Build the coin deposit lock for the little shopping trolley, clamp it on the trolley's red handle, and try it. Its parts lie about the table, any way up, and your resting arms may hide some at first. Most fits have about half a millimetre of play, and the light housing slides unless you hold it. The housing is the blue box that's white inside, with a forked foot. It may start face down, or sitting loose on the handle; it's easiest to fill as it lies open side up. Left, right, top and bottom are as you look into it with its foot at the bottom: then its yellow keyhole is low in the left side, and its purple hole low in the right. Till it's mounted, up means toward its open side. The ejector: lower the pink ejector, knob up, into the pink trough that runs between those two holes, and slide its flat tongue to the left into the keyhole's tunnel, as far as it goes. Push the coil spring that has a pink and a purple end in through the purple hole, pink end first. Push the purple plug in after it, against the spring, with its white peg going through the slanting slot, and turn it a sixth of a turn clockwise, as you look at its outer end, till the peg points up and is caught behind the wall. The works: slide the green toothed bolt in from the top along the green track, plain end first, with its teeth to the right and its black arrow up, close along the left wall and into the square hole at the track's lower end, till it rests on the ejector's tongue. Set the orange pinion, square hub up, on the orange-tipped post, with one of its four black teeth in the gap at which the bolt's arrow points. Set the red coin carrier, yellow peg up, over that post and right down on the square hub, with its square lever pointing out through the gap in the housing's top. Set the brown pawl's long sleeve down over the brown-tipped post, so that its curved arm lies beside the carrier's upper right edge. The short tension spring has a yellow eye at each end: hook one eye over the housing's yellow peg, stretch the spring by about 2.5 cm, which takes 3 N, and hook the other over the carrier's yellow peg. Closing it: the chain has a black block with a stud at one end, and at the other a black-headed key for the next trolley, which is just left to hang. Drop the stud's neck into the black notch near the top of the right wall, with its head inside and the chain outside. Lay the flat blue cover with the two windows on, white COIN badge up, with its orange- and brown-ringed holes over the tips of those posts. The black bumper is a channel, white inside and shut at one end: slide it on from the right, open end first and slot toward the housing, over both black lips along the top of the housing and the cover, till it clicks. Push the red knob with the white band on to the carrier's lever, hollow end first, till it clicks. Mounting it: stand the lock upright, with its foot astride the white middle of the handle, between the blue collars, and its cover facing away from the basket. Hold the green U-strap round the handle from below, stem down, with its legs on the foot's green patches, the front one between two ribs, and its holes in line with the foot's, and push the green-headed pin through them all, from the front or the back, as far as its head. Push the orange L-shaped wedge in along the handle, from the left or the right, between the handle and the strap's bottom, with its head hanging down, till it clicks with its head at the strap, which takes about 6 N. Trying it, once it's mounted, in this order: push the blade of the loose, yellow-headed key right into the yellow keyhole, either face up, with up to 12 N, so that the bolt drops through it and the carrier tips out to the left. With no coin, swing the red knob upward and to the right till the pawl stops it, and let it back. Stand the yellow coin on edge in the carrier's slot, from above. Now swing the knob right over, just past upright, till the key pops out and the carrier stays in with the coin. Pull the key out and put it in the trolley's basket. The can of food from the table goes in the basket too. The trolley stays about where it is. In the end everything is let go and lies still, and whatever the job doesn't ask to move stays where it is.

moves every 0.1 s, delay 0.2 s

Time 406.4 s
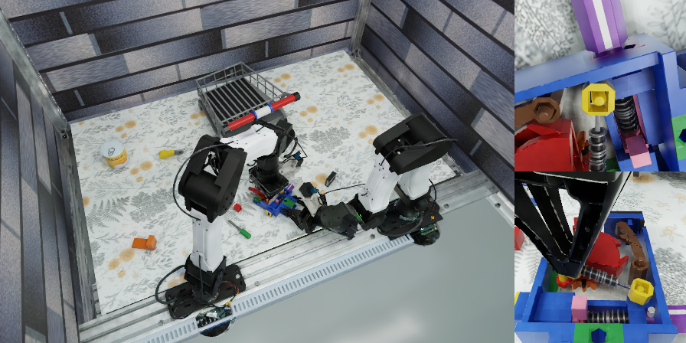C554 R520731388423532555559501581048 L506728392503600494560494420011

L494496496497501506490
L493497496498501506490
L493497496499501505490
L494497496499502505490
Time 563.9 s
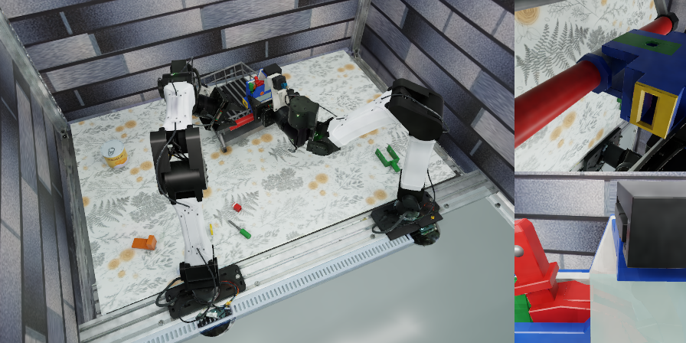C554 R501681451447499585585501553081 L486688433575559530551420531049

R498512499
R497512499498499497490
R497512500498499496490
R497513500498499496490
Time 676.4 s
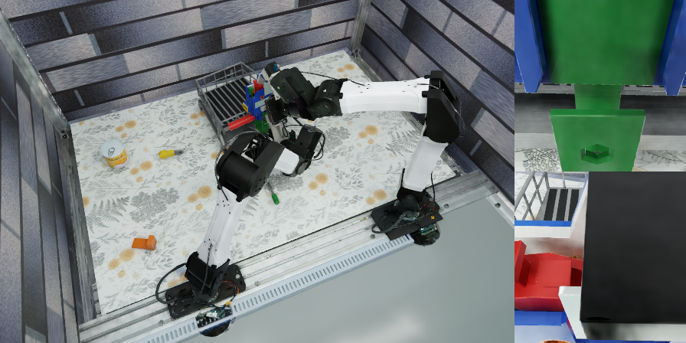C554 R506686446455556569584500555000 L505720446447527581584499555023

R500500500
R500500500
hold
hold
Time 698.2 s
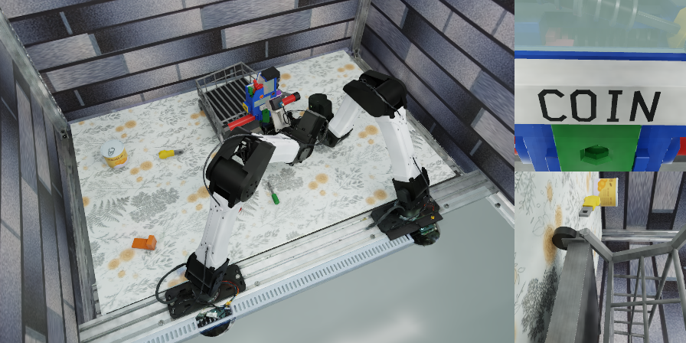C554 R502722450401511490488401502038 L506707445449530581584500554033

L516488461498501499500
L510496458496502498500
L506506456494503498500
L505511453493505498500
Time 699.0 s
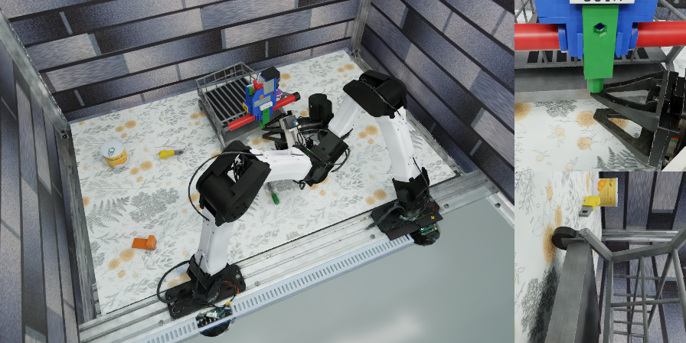C554 R502722450401511490488401502038 L517704420461538584590497543033

L502521454491504497500
L500522454491504498500
L498516468493502499500
L497516468493501499500
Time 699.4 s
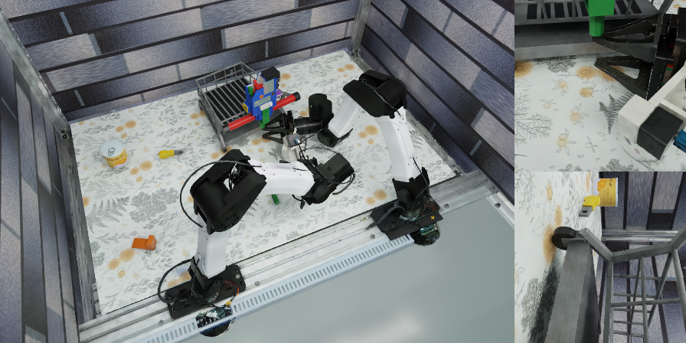C554 R502722450401511490488401502038 L519709406468545583593497537033

L496518465493501499500
L495522457492502500500
L495517466494501501500
L492518468494500501500
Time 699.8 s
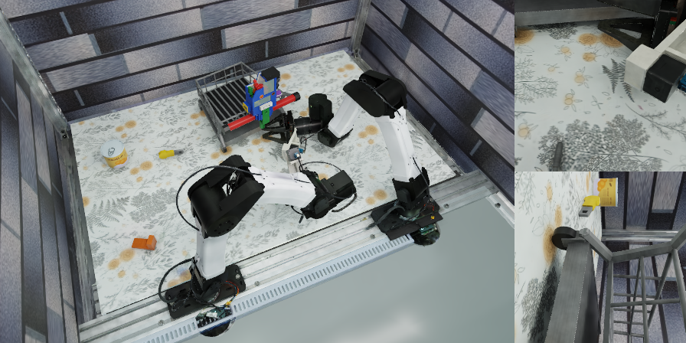C554 R502722450401511490488401502038 L521714395473550582594496533033

L490518470495499501500
L489521467494500502500
L491518469495500502500
L491512480496498502500
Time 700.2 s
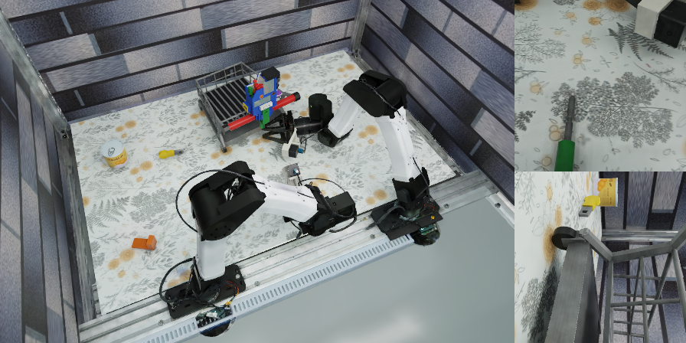C554 R502722450401511490488401502038 L520719386475554581595497531033

L489513490497498503500
L488516497497498504500
L488518499497499504500
L491517500497499504500
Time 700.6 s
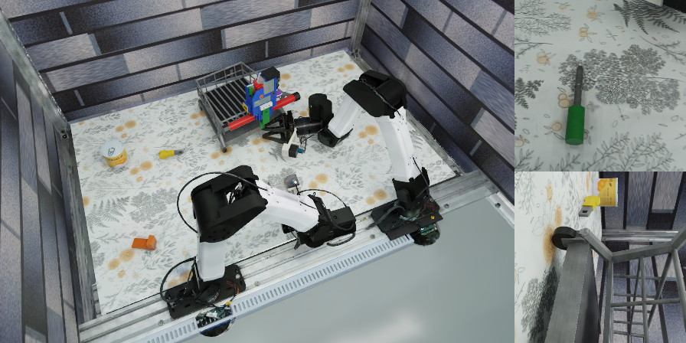C554 R502722450401511490488401502038 L519722382476556580595496531033

L493515501498499504500
L493515502498500504500
L492517501497500505500
L491517501497500505500
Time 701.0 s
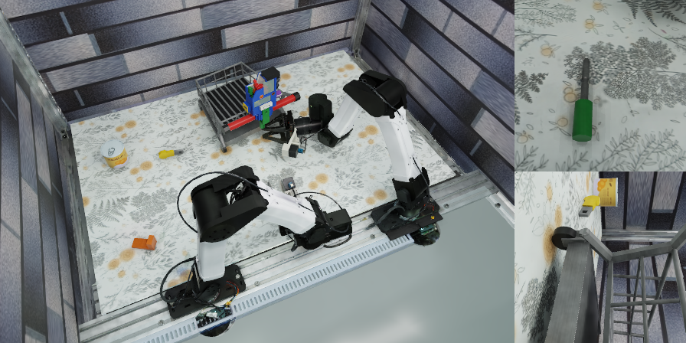C554 R502722450401511490488401502038 L519724382477556579595494531033

L493514501497500505500
L494511500498500505500
L494510500498500506500
L494509499498500506500
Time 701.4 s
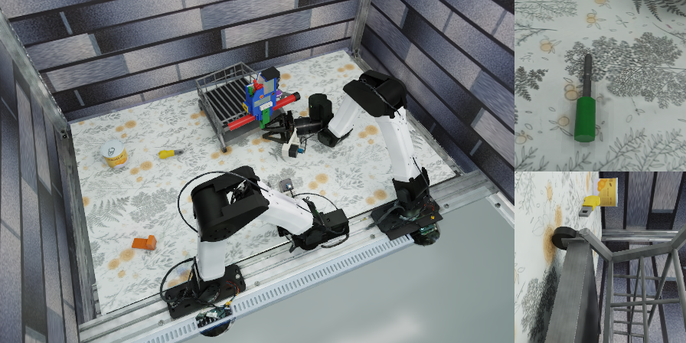C554 R502722450401511490488401502038 L518727383477557579595494531033

L493509499497500507500
L493508499497499507500
L493507499498499506500
L495504499498500504500
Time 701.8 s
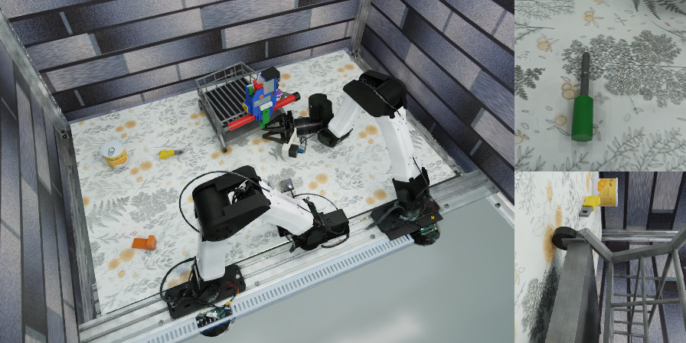C554 R502722449401511490488401502038 L518728383476557579595496531033

L498500499
hold
hold
hold
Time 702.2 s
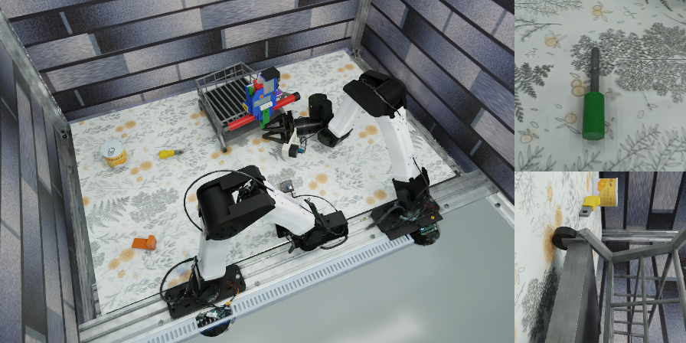C554 R502722449401511490488401502038 L516729382474557578595500531033

hold
hold
hold
L501498500
L501498501
L501498500
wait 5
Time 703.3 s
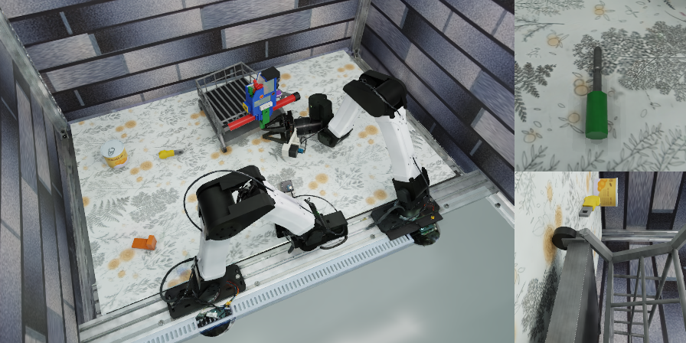C554 R502722449401511490488401502038 L516729382474557578595501531033

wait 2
L501503506503500499500
L502506513505501499500
L501509516506501500500
L497511517506502501500
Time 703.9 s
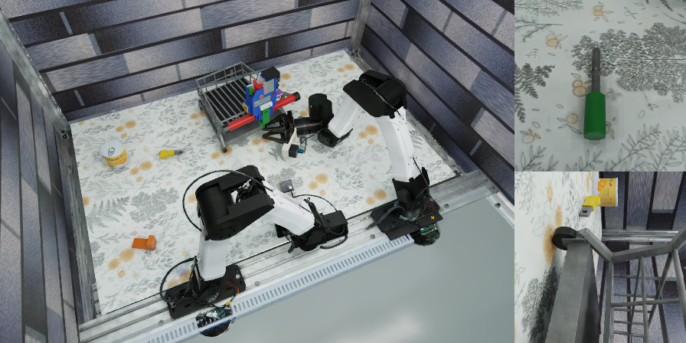C554 R502722449401511490488401502038 L517729383475557578595499531033

L496512517506502503500
L495513516505502503500
L497510513505501503500
L498509512504501503500
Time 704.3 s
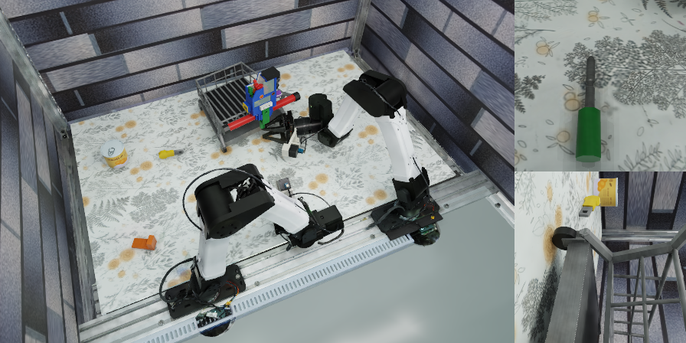C554 R502722449401511490488401502038 L515732388476555580595497530033

L497508511504500503500
L495508510503500503500
L493509509503500503500
L492509508502499504500
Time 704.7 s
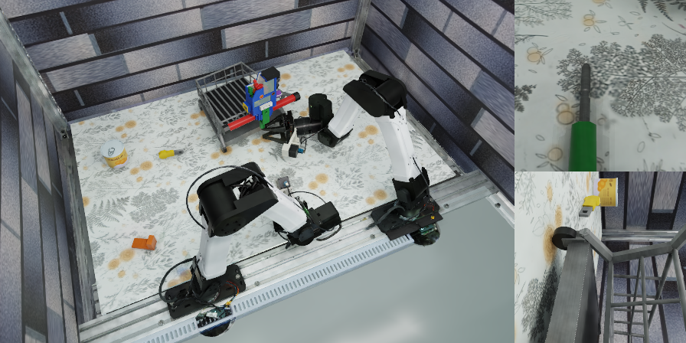C554 R502722449401511490488401502038 L515734390476554580595498530033

L491509507502499504500
L493508506502499504500
L494507504502500503500
L496506502502500503500
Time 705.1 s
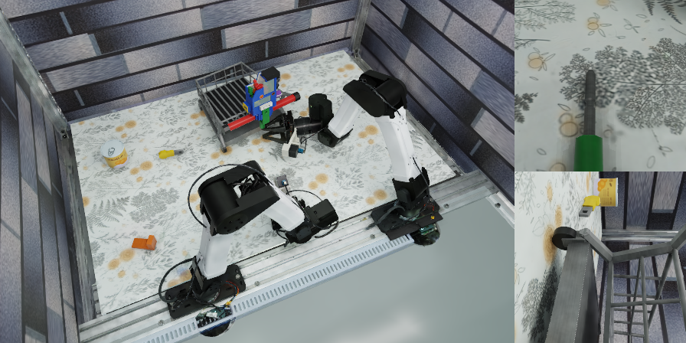C554 R502722449401511490488401502038 L514735392475554580595499530033

L495506501502499503500
L496505501502499503500
L496505501502499503500
L496503501
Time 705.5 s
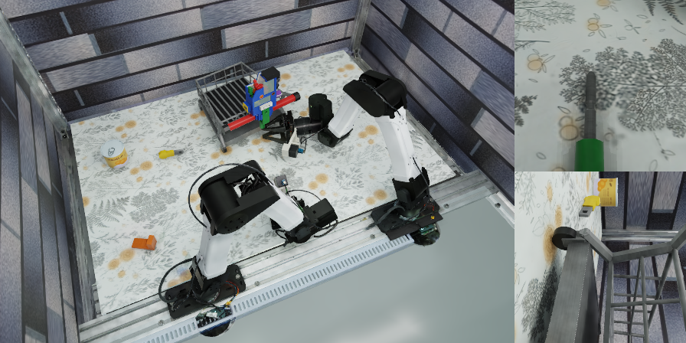C554 R502722449401511490488401502038 L514735392475554581595499530033

L497501501
hold
hold
hold
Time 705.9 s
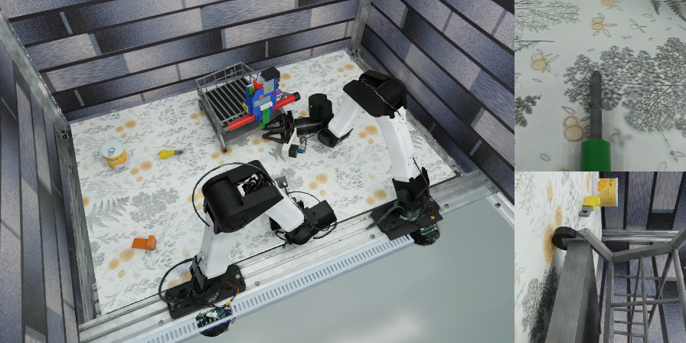C554 R502722449401511490488401502038 L513736393474552581595500530033

hold
hold
L500501500499500500476
L500501500499500500476
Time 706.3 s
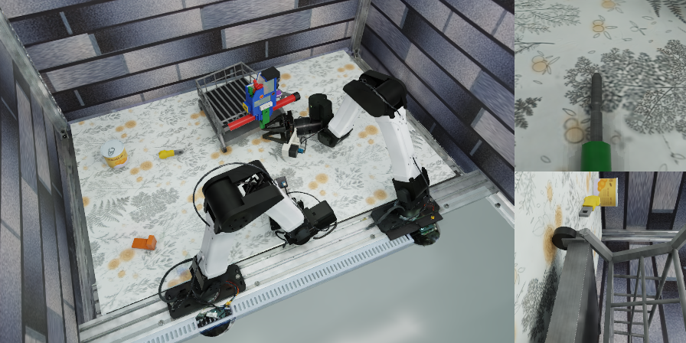C554 R502722449401511490488401502038 L513736393474552582595500531033

L500500500499500500487
L500500500499500500495
L500500500499500500495
L501500500499500500495
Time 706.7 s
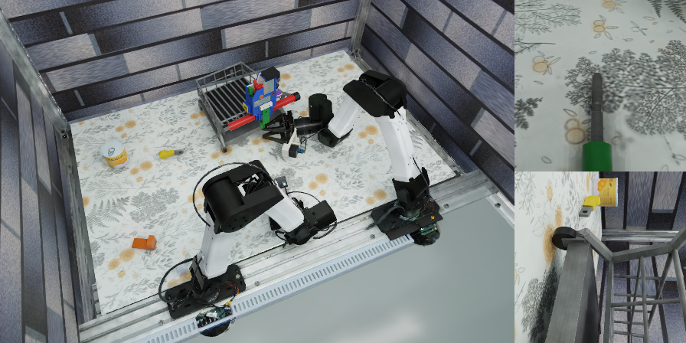C554 R502722449401511490488401502038 L512736393473552581595501531014

L501500500500501499505
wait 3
L501481500
L501462500500500498500
L505446509503497491500
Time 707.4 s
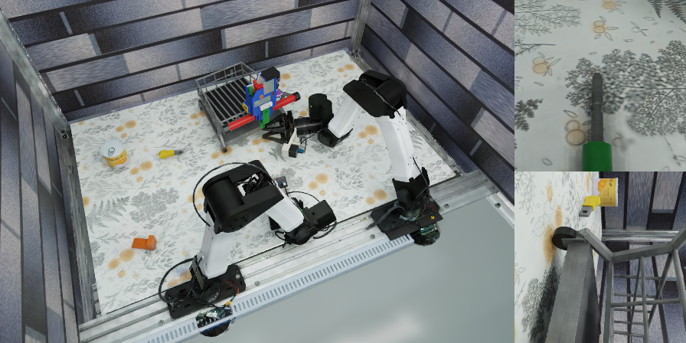C554 R502722449401511490488401502038 L513736393474551582595501530014

L510440519505494485500
L510447526507492481500
L509456527507492480500
L509460527508492479500
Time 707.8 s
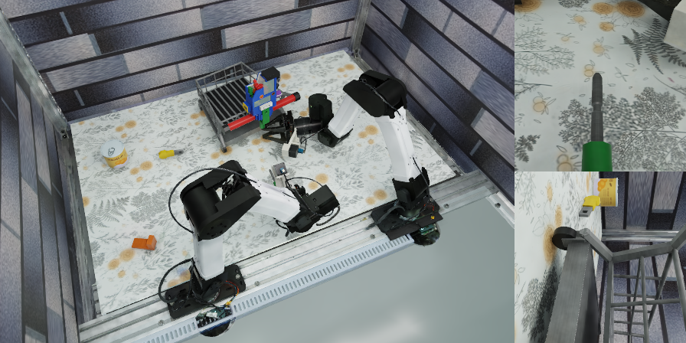C554 R502722449401511490488401502038 L514719398476550583593488534014

L512459529509492477500
L514457531512492474500
L515456532513492473500
L514456532515492472500
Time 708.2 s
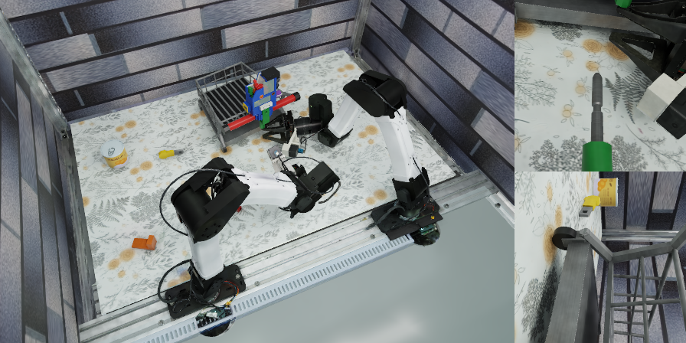C554 R502722449401511490488401502038 L515710406476549584586471542014

L514456533515493472500
L513461532516493472500
L513466529515494474500
L512472525513495477500
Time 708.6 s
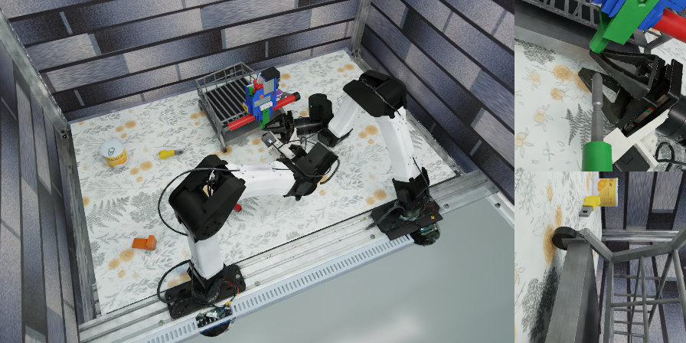C554 R502722449401511490488401502038 L517702415478544587574449544014

L510479522510498483500
L507485520508499488500
L505489518506500491500
L505490515505501493500
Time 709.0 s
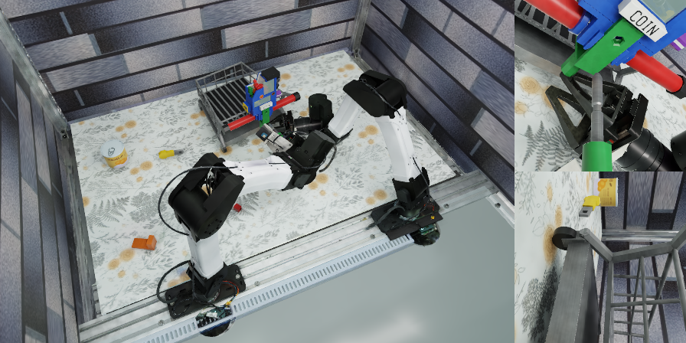C554 R502722449401511490488401502038 L517697421480539590563435542014

L505491514504501494500
L505492513503502495500
L505493513503502495500
L505493511503502496500
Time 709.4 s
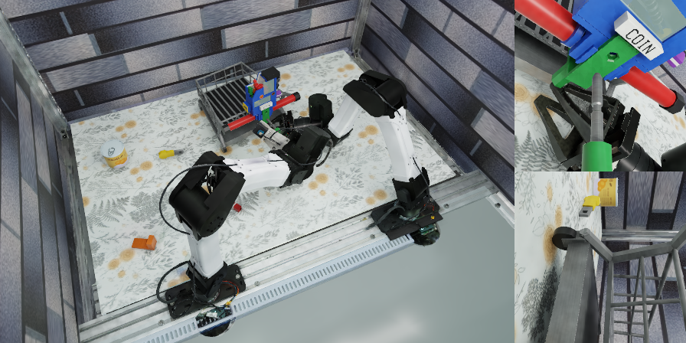C554 R502722449401511490488401502038 L516697424480538590560432542014

L507492508503502496500
L508493506503502497500
L508493505503502497500
L508493505503501497500
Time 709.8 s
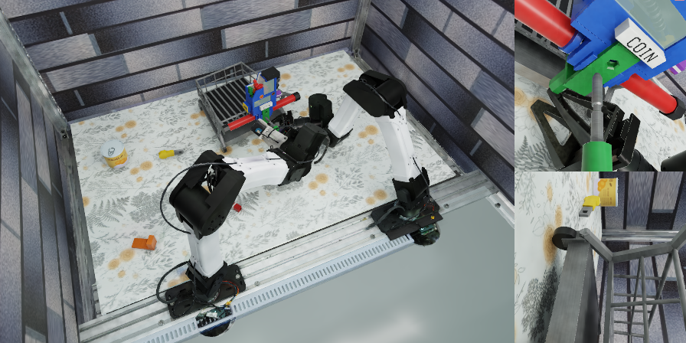C554 R502722449401511490488401502038 L515697426481538590560432542014

L507494505502501497500
L506494504502501497500
L506493503502501497500
L504493503502501498500
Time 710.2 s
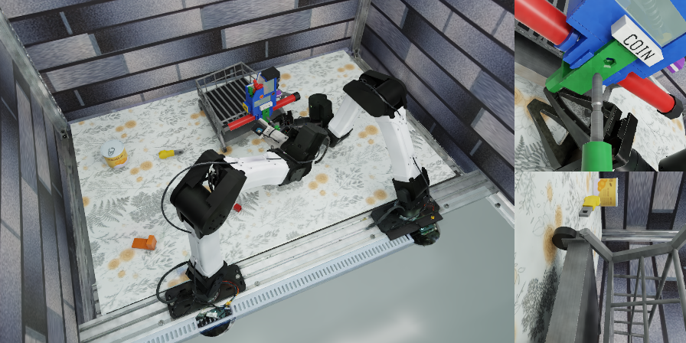C554 R502722449401511490488401502038 L516697427481538591560431541014

L502495502
L501498500
hold
hold
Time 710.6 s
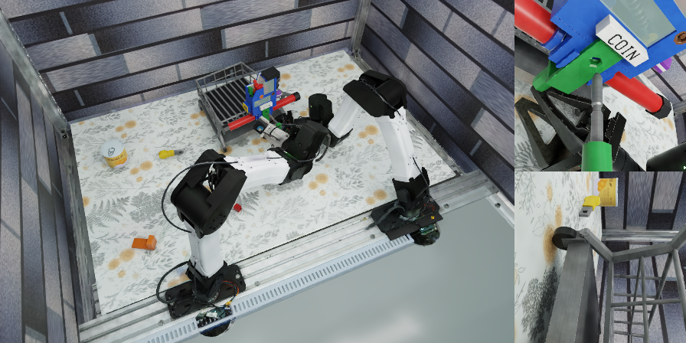C554 R502722449401511490488401502038 L517695427483536592559429539014

hold
L498500502499499500500
L496499504499498500500
L496499504
L496503502
L496506500497499501500
L497507499497499501500
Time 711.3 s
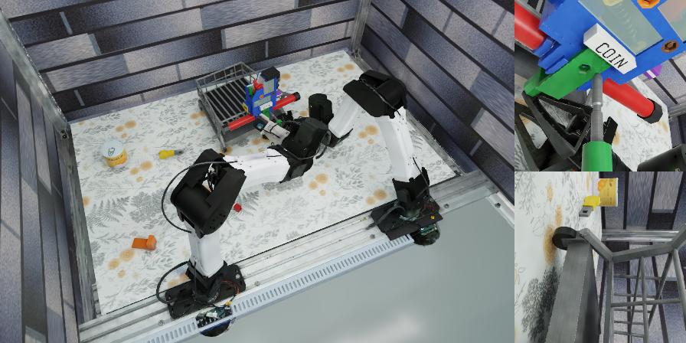C554 R502722449401511490488401502038 L517693429483535592557428538014

L497506500
L497506500
L497505500
L498504500
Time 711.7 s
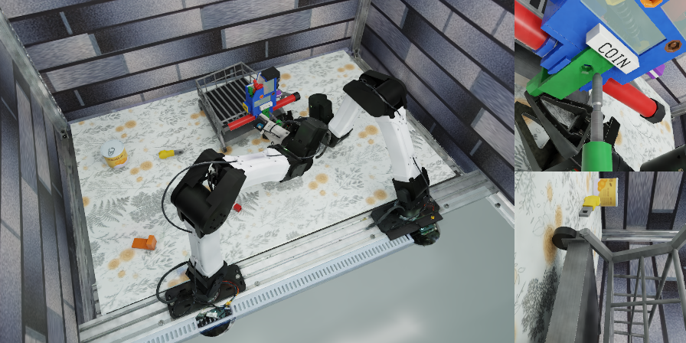C554 R502722449401511490488401502038 L517694429482536591558429540014

L499502500
hold
hold
hold
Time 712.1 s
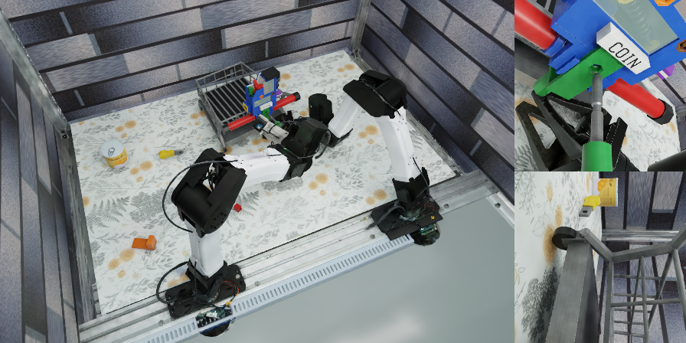C554 R502722449401511490488401502038 L516695428482538591558429541014

hold
L501498501501500501500
L501496501501501501500
L500496504
L499495507502501501500
L498495507
L498496508
L499497508
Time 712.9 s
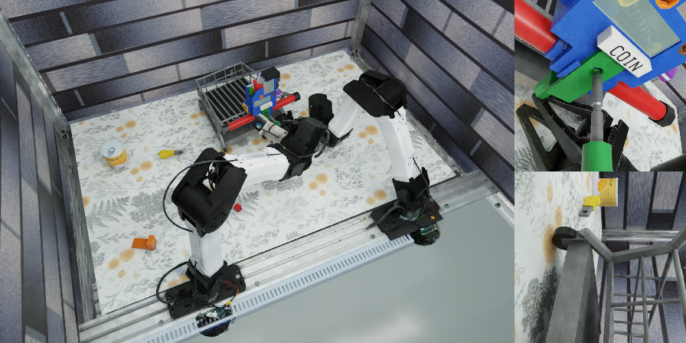C554 R502722449401511490488401502038 L515695430481538591558430541014

L499497507
L499497508
L498498508502500500500
L498498508
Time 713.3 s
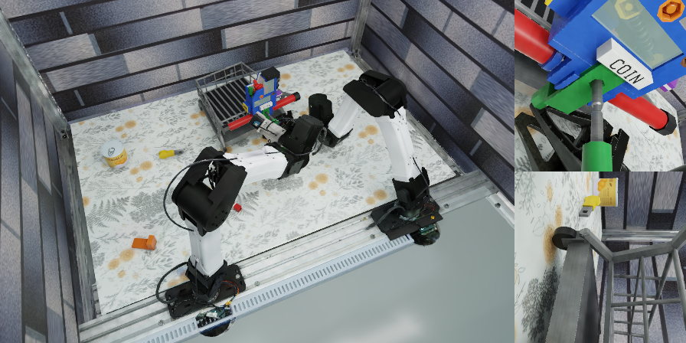C554 R502722449401511490488401502038 L514695431481537591558430541014

L498499508
L498499508
L498499507
L497499507
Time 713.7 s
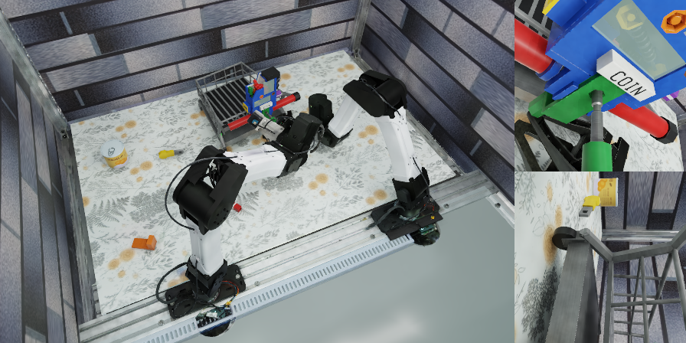C554 R502722449401511490488401502038 L513695434480536591558429541014

L496500507500500501500
L496500507
L497500506
L498500503
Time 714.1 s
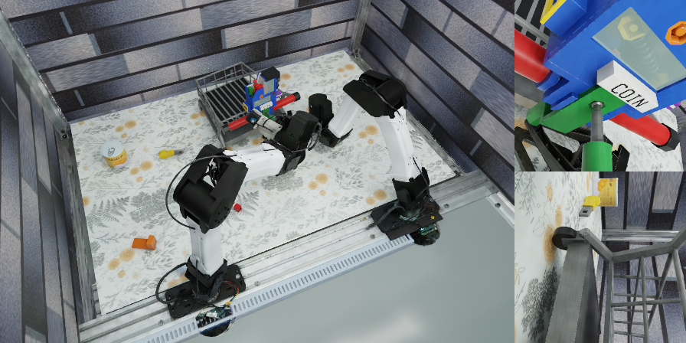C554 R502722449401511490488401502038 L512695435480536591557429541014

hold
hold
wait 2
L500500501500501501514
L500500501500500500507
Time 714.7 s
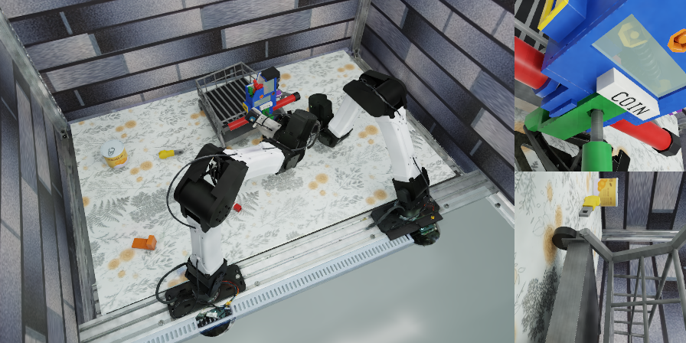C554 R502722449401511490488401502038 L511695436480537591558429541014

hold
hold
L502499500
L502499500
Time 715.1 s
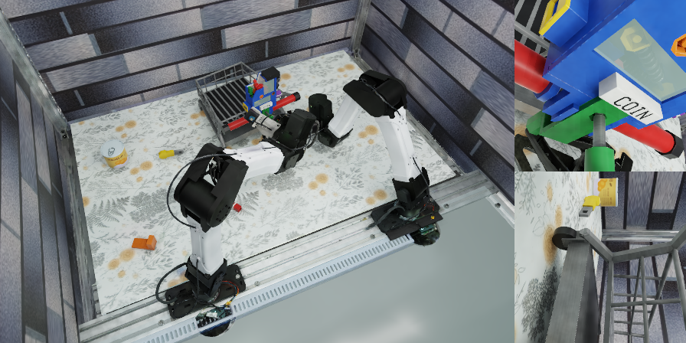C554 R502722449401511490488401502038 L511695436480537591558430542021

L502499500
L501498500
L501498500
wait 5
L500496491501499500500
L500492484501498500500
L498491482501497501500
L496490483505493503500
L493491487508488505500
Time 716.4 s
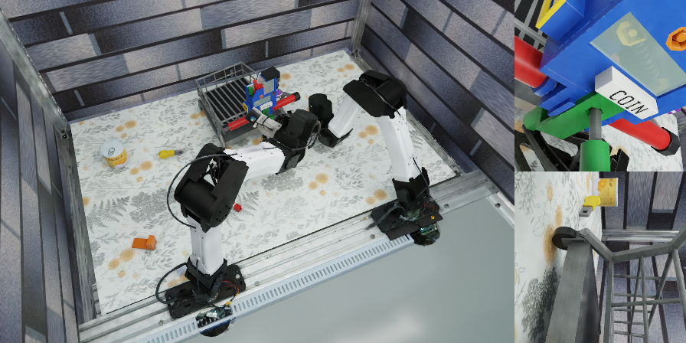C554 R502722449401511490488401502038 L513694435481536591557429541021

L494495490511486507500
L495499493512484508500
L495505495511483509500
L494507495511482510500
